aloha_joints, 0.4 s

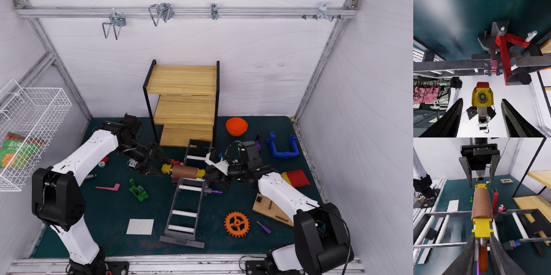R joints 18 80 48 -11 -53 -36, 286 -70 176, 18 90 -41, 98 -20 0, 25. L joints -15 104 90 -69 46 -97, 317 95 184, -9 -72 -69, 98 -18 6, 64. Camera -139 -67 873, 66 0 -75, -1 -100 0
[-0.265, 1.813, 1.577, -1.205, 0.801, -1.686, 0.69, 0.315, 1.401, 0.843, -0.184, -0.923, -0.629, 0.27]

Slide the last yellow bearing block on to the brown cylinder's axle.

[-0.227, 1.825, 1.630, -1.294, 0.799, -1.619, 0.70, 0.207, 1.435, 0.917, -0.360, -1.030, -0.886, 0.00]
